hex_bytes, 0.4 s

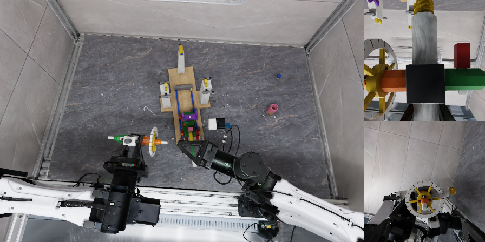R 13 573 134, -92 -2 39, 6 98 20, 93. L -122 543 140, 11 17 98, -99 5 10, 26. Camera 829, 1 94 34, 100 -1 0

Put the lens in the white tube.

93B8C676B6EB8077C4A4284B7E88137FA89D6D9DFF
